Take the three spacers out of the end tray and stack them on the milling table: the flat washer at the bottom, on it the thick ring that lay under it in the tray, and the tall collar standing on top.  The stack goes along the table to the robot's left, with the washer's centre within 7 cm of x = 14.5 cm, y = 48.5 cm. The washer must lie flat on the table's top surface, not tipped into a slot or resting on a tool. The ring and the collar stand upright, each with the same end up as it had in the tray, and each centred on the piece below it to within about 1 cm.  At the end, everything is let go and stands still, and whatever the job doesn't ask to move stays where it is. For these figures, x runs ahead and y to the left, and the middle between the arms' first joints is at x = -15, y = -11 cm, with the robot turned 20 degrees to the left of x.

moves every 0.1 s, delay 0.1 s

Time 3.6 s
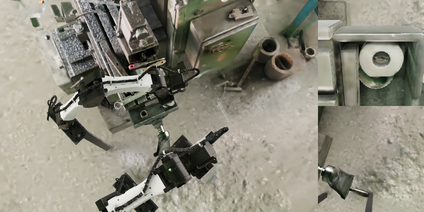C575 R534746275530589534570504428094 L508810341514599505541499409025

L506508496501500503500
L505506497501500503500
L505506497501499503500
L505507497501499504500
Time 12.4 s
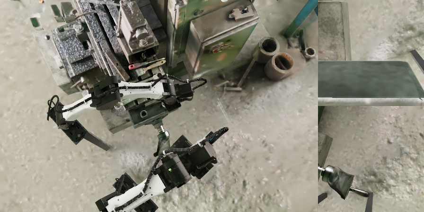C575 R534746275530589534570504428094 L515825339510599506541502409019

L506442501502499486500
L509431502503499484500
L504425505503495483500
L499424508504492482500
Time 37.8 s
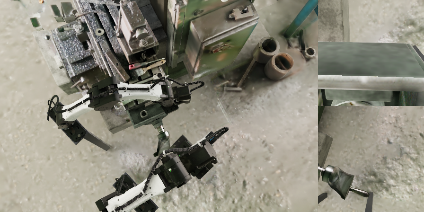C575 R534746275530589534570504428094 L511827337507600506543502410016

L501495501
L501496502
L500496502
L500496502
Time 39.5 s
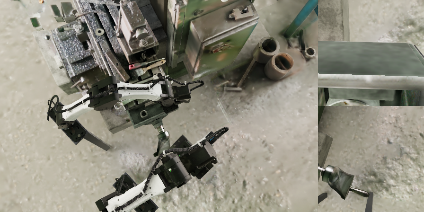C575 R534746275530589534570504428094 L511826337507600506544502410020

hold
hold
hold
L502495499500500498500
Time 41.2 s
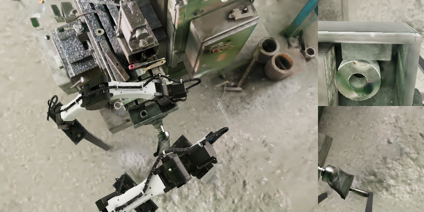C575 R534746275530589534570504428094 L508818336511599506543501410044

L500504505
L500504505
L500504504
L499504504
L499504504
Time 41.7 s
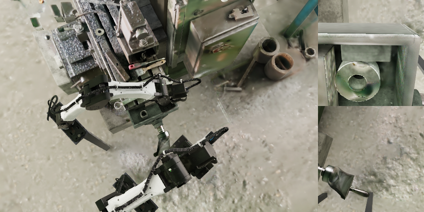C575 R534746275530589534570504428094 L508818336512599506543501410045

L499503503
L500502502
L500502501
L499502500
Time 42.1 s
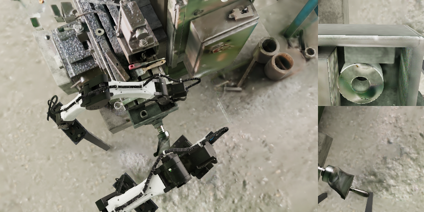C575 R534746275530589534570504428094 L508819337512599506543501410044

L499502500
L499502500
L499502500
L499502500
L499502500
L499502500
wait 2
L500502500500500500495
L500501500500500500495
L500501500500500500490
L500501500500500500490
L500500500500500500490
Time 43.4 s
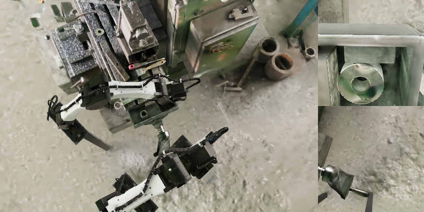C575 R534746275530589534570504428094 L508819337512599506543501410032

L500500500500500500490
L500500500500500500492
hold
hold
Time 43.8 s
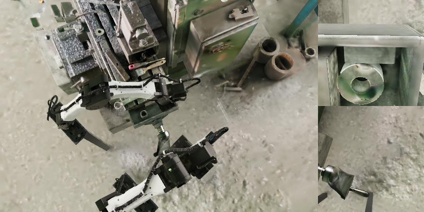C575 R534746275530589534570504428094 L508819337512599506543501410022

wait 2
L503503500500500501500
L507506499499500502500
L508509499
L509512498499500503500
L504513497499500504500
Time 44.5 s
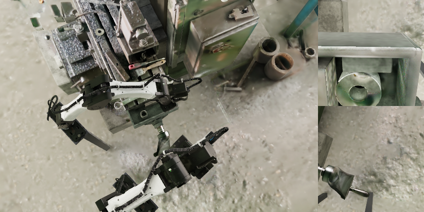C575 R534746275530589534570504428094 L510820337512599506543500410022

L503513497499500503500
L501512498
L501512498
L501513498
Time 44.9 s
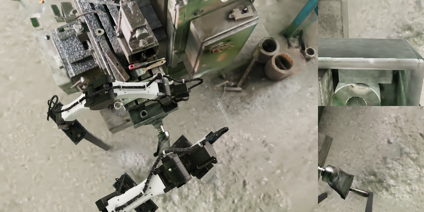C575 R534746275530589534570504428094 L511822337511599506543501410022

L501512497
L501510497
L501509497
L501508498
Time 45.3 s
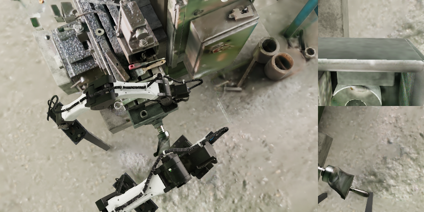C575 R534746275530589534570504428094 L510823337510599506543501410022

L501508498
L501506498
L503502499
L503498499
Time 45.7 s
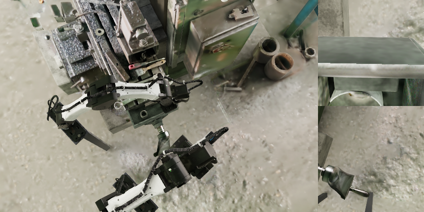C575 R534746275530589534570504428094 L510826337508600506543502410022

L503497500
hold
hold
hold
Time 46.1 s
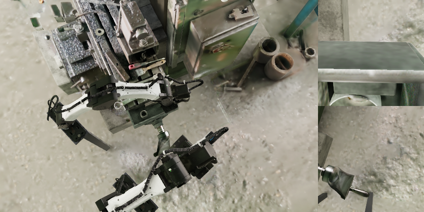C575 R534746275530589534570504428094 L511825338509599506543501410022

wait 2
L499501500
L498503501
L497505501
L496507500
L496510499499500502500
L495512499
L494511499
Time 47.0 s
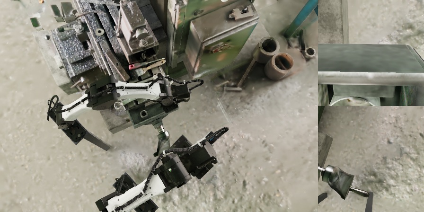C575 R534746275530589534570504428094 L511826338509599506543501410022

L495510498
L496507498
L495507498
L495507499
L495507499
L495507499
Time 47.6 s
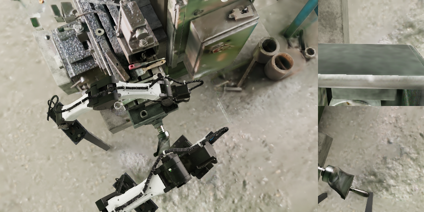C575 R534746275530589534570504428094 L511826337509599506543501410022

L496506498
L498504499
L498503499
L498503499
L498504499
L498503499
L498503499
L498503499
L498503499
L498503499
L498503499
L498503499500500501495
L498503499500500501495
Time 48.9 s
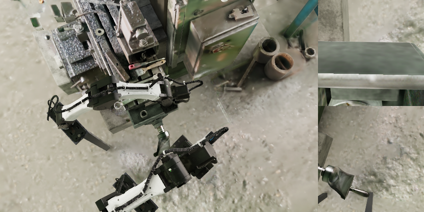C575 R534746275530589534570504428094 L510827338508599506543502410020

L498503499499500501490
L498503499499500501491
L498503499499500501492
L498503498499501501495
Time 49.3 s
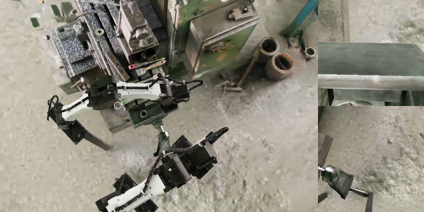C575 R534746275530589534570504428094 L510827338509599506543502410016

L498503498499501501495
L499502497499501501505
L499500495
L500499494
L501497494
L501496495
L502494493
L503494494
L503494494
L503494494
L503494494
L503494494
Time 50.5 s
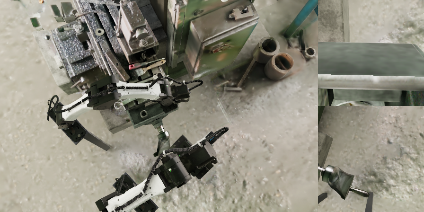C575 R534746275530589534570504428094 L511827337508599506543501410016

L503495495
L501495497
L500495499
L500495501
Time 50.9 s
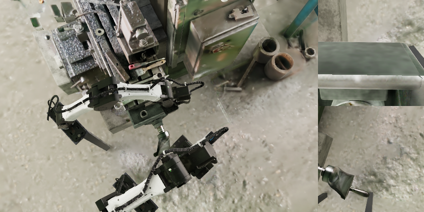C575 R534746275530589534570504428094 L511827336508600505543501410016

L500495502
L501496502
L502496502
L503496502
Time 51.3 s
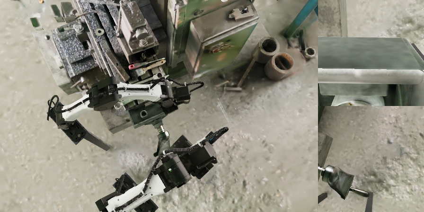C575 R534746275530589534570504428094 L510827336507600504543501410016

L503496502
L503496502
L503496502
L502497502
L502497502
L501498502
L501498502
L501498501
L501498501
L501498501
L501498501
L501498500
L501498500
L501498500
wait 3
L500498500501500499514
